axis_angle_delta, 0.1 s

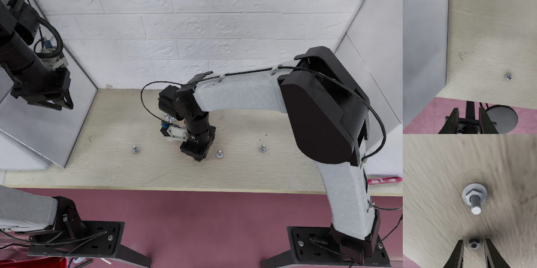R 234 19 15, -1 -2 -100, 93 -37 0, 26. L 263 349 192, 15 2 -99, 15 -99 0, 25. Camera -83 -5 556, 59 3 -81, 3 -100 -2

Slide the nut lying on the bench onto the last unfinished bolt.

right position: 0.0 -0.1 0.0; gripper: 2.4
left position: 0.0 0.0 0.0; rotation: 0.37 0.67 -0.65 0.1; gripper: 2.6
